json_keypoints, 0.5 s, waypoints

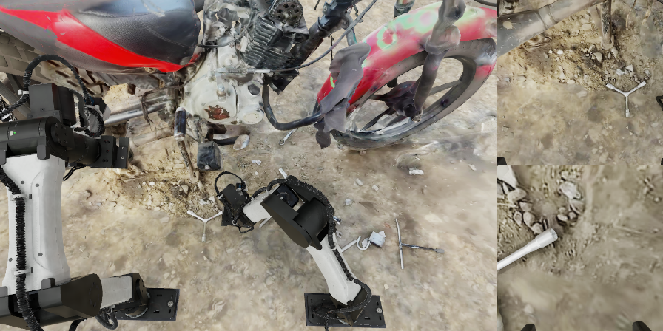R 299 41 73, 28 23 -93, 5 -97 -22, 57. L 282 321 490, 48 -2 -88, -1 -100 2, 94. Camera -84 -5 1048, 53 0 -85, 3 -100 2
{"right": {"points": [265.9, 13.5, 185.1, 297.5, 78.4, 81.8, 301.1, 3.1, 64.5]}, "left": {"points": [225.1, 323.4, 595.7, 281.5, 263.6, 491.3, 283.1, 377.6, 489.1]}}

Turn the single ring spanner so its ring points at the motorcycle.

{"right": {"points": [278.5, -26.9, 202.8, 309.6, 14.0, 87.6, 277.9, -56.3, 80.2]}, "left": {"points": [225.0, 323.3, 595.8, 281.4, 263.5, 491.5, 283.0, 377.5, 489.3]}}
